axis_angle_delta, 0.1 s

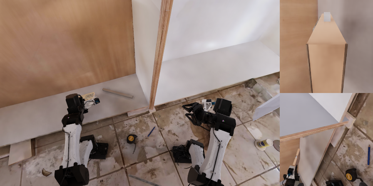R 166 -241 292, 56 56 -61, -43 -43 -79, 60. L 248 384 204, 75 25 -61, -56 -24 -79, 15. Camera -184 4 992, 54 1 -84, 4 -100 1

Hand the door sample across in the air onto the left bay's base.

right position: 0.0 0.0 0.0
left position: 0.6 1.5 -0.6; rotation: 0.71 0.46 -0.53 2.6; gripper: 0.0
